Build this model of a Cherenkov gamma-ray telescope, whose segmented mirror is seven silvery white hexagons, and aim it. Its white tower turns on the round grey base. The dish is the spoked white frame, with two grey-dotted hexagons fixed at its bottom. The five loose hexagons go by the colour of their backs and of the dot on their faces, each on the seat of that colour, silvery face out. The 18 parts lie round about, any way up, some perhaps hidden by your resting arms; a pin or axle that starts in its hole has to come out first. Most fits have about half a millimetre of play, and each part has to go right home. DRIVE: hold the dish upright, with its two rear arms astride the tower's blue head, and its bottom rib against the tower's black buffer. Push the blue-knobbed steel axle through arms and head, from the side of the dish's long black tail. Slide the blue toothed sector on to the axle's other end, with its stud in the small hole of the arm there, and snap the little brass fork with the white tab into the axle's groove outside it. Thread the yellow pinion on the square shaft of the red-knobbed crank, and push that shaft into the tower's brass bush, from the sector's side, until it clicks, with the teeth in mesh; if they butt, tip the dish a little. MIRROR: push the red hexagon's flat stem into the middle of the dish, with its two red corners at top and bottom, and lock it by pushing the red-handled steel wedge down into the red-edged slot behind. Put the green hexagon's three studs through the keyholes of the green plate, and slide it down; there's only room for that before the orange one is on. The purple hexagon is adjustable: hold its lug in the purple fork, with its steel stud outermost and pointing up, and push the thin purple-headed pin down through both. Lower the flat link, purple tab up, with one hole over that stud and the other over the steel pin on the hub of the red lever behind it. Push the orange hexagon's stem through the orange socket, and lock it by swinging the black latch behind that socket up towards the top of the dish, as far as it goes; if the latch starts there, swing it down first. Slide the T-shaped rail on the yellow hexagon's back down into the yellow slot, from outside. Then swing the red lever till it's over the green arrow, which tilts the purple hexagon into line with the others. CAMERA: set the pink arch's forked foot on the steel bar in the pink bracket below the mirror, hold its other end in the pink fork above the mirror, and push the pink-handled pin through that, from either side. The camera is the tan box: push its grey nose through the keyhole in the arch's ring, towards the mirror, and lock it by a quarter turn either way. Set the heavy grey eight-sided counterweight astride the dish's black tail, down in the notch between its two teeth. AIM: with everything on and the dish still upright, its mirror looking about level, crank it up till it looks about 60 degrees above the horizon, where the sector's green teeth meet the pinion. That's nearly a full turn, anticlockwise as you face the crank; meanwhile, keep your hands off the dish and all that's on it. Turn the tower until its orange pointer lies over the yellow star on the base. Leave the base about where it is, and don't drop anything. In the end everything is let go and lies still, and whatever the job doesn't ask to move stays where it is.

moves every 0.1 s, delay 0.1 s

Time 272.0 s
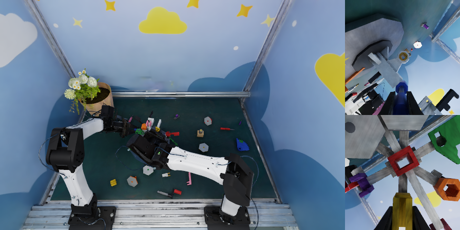C550 R476654361505534594416451522022 L449690384587547517520436574017

hold
hold
hold
hold
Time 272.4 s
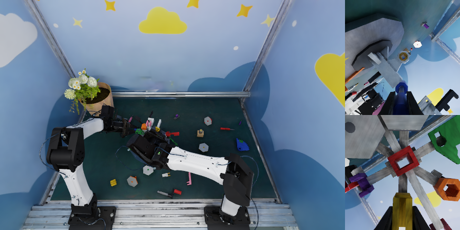C550 R476654361505534594416451522022 L449690384587546516520436574017

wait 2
L499500501
L497501501501499500490
L496501501
L495501501
L493501501
L491501501
L490501501
L490501501
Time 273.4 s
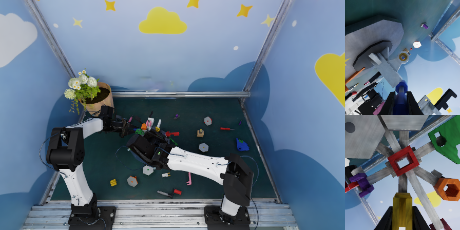C550 R476654361505534594416451522022 L448690384587546517519436574017

L491501501
L491501501
L491501501
L490501501
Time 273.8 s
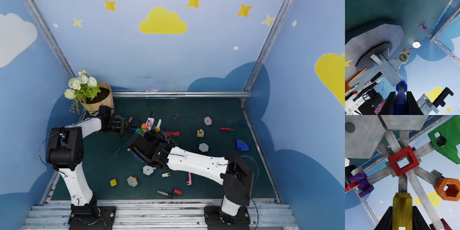C550 R476654361505534594416451522022 L445690385588545517519435574017

L490501501
L490501501
L488501501
L487501500
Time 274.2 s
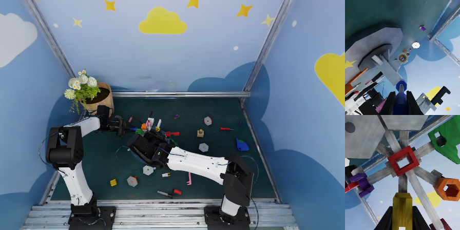C550 R476654361505534594416451522022 L443690386588545518518435574017

L491502497
L493505495497502501490
L494507494496502501490
L493507495496501501490
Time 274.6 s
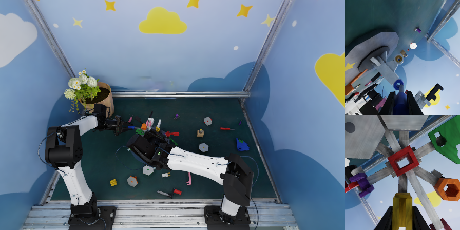C550 R476654361505534594416451522022 L440689388588544519518433572017

L491507494496500502490
L492506495496500502490
L495506495497500502490
L497507494497501501490
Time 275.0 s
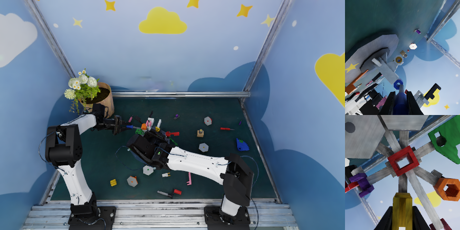C550 R476654361505534594416451522022 L437689389588544520518433572017

L499507492496501501490
L499507492496501501490
L499507493496500501490
L499506494496500501490
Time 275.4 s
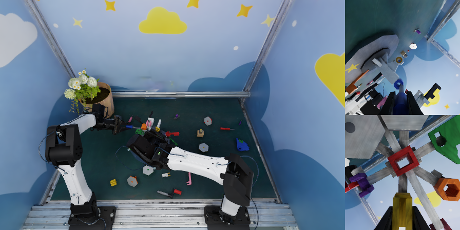C550 R476654361505534594416451522022 L437689388588544519518433572017

L499506494497500501490
L499505495497500501490
L499505496
L499505497
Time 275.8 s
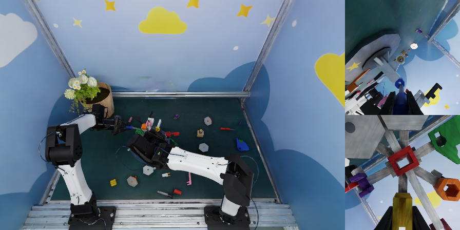C550 R476654361505534594416451522022 L437689388588544518518434573017

L500504498
L500504499
L500504499
L500503499
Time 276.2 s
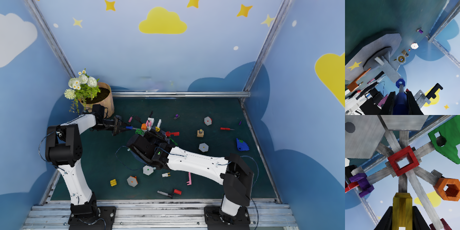C550 R476654361505534594416451522022 L437690387588544518518434573017

L500502500
hold
hold
hold
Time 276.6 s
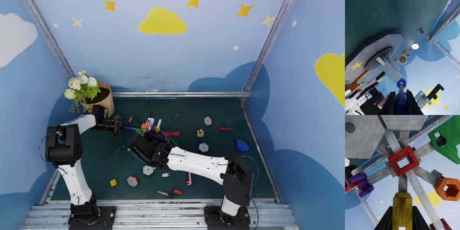C550 R476654361505534594416451522022 L437690387588545518519435574017

hold
hold
L500501497494500501490
L500503494487500503490
L499502494484500503490
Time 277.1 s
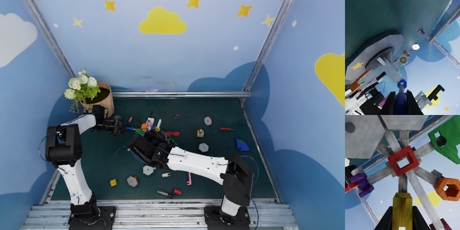C550 R476654361505534594416451522022 L437691387587546517519437575017

L499499496484500503490
L499497495484499503490
L500497494483499503490
L500497496484500503490
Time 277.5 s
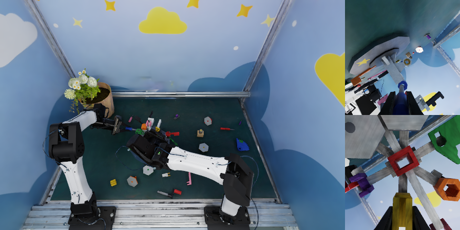C550 R476654361505534594416451522022 L435692387585551510520450584017

L501496499486500503490
R491506503500499502490 L502497498490500502490
R483512506500498503490 L503497495493500501490
R482512506500498503490 L504497494495501500490
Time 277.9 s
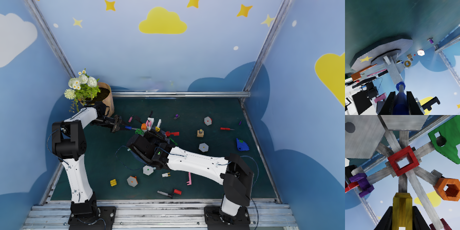C550 R476654361505533594417449522022 L435692388584554506520458589017

R482520508 L504496495496501500490
R485524509 L504496496
R487524510 L503496497
R489524509 L503496498
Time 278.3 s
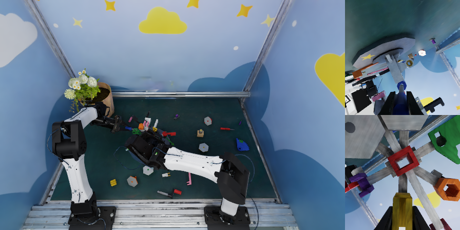C550 R472657363503533594417447521022 L435692387584554505521460589017

R491522508 L501498499
R494520506499498498490
R496520505
R497520504498499497490
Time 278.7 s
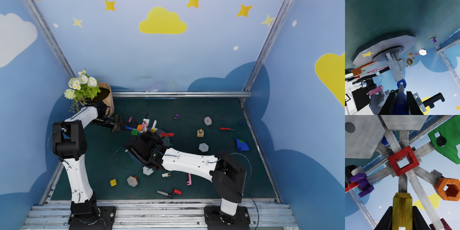C550 R471661364502532595417447520022 L436691387584554503521462590017

R497519504498499498490
R497519504
R497518504
R498516504498500497490
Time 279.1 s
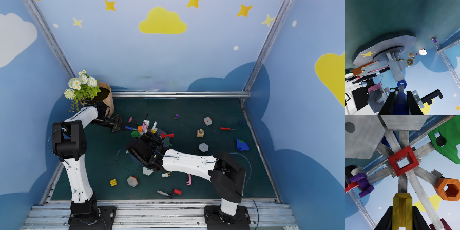C550 R471663363501533595417448519022 L436691386584554503521462590017

R497514505
R497513504
R498512504
R498511504
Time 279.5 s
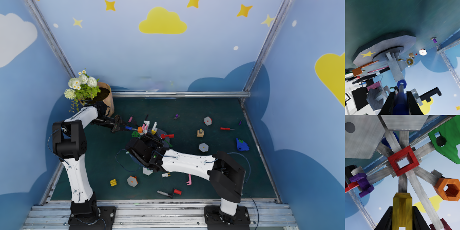C550 R470664363502533594416449519022 L436691386584554503521462590017

R498509504
R498505503
R498501501
R499498500
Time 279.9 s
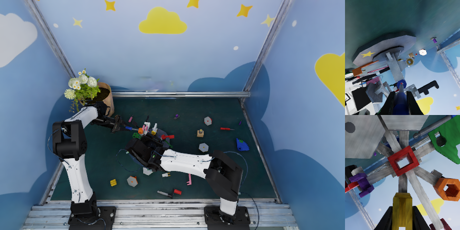C550 R470667364503535594415451520022 L436691386584554503521462590017

R499497500
R499497500
R499497500
R499497500
R499497500
R499497500
R499497500
R500498500
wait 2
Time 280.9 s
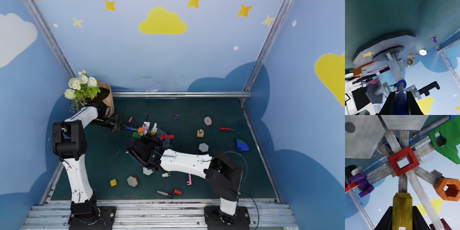C550 R470667365502534594416450520022 L436691386584554503521462590017

hold
R501502501
R502504502
R502504501
R502505501
R503506500
R503507500
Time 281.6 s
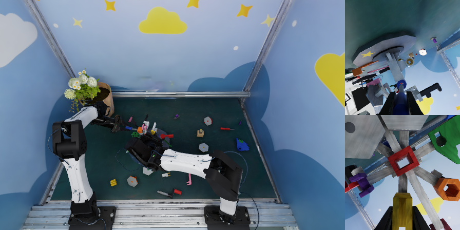C550 R470666365502534594416449520022 L436691387584554503521462590017

R503507500
R503507500
R503507500
R503506500
R502505500
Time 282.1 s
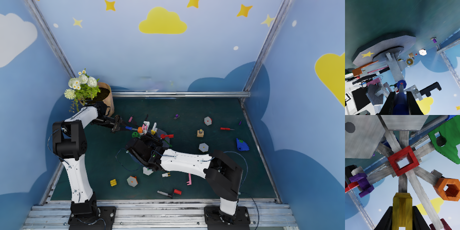C550 R470667365502534594416450520022 L436691387584554503521462590017

R501502499
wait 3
R500501500500501500490
R500502500
R500504500
R500505500
R500506500
R500508500
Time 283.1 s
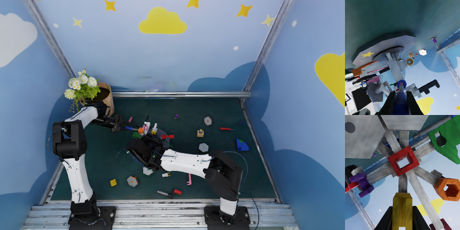C550 R470668365502534594416450520022 L436691387584554503521462590017

R501507499
R501505499
R501503500
R500502500
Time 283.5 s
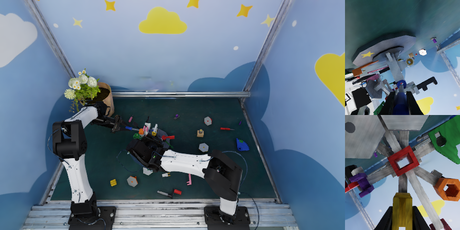C550 R471669365503535594415451520022 L436691387584554503521462590017

R498502500
R496502501
R497502501
R497502500
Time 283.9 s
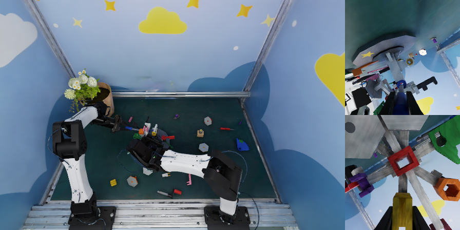C550 R471670365503535594415451520022 L436691387584554503521462590017

R498501500
R499501500
R500502500
R499502500
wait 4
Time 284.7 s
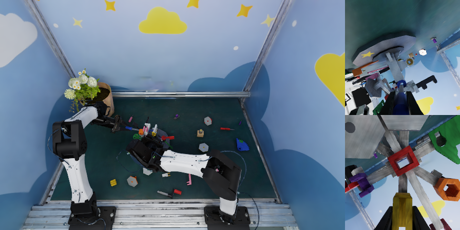C550 R470671365503535594415451521022 L436691387584554503521462590017

hold
hold
hold
hold
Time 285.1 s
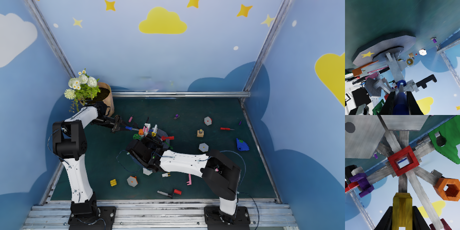C550 R470671365503535594416451521022 L436691387584554503521462590017

hold
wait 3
R500504500
R499508500501500501490
R499508500
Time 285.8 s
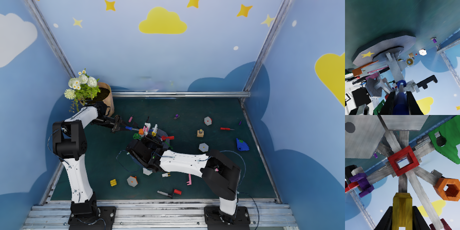C550 R470671365503534594416450521022 L436691387584554503521462590017

R499510499
R500509499
R500510499
R500510501
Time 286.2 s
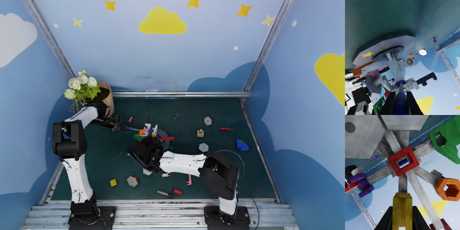C550 R471673365504533594417449521022 L436691387584554503521462590017

R501509503499499499490
R501506502
R500504501
R500504501
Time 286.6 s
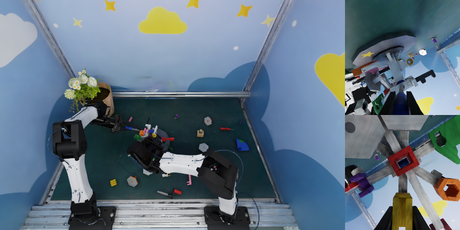C550 R471675365504533594417449521022 L436691387584554503521462590017

R500504501
R500504501
R499504501
R499504500
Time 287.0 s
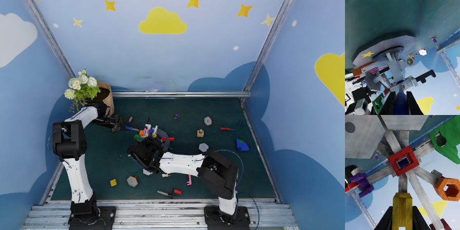C550 R471675366504533594417449521022 L436691387584554503521462590017

R499503500
R499503500
R499502500
hold
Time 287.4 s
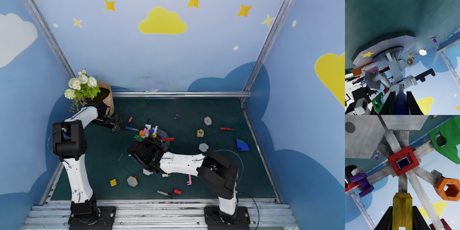C550 R471675366503533594416450521022 L436691387584554503521462590017

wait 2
R500501499
R500501499499500500490
L503498500502500500490
L506497499503500499490
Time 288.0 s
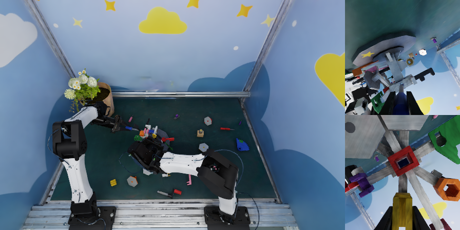C550 R471676366503534594416450520022 L436691387584554504521461590017

L505497499
L505497497
L505494497
L504494497
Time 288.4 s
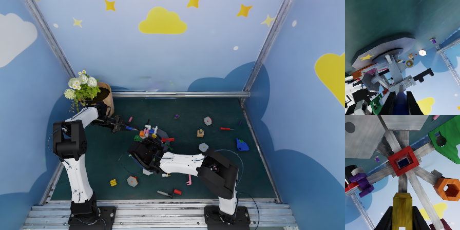C550 R471676366503535594416450521022 L436692387584554505521460589017

R500498500 L505493496
R500498500 L504493496
R499498500 L504493497
R500498500 L503492498
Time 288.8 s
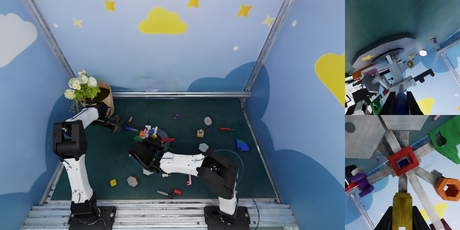C550 R471676365503535594416450521022 L436693387584554504521460589017

R500498500 L501492500
R500497501 L501494500
R500498501 L501498500
R500498501
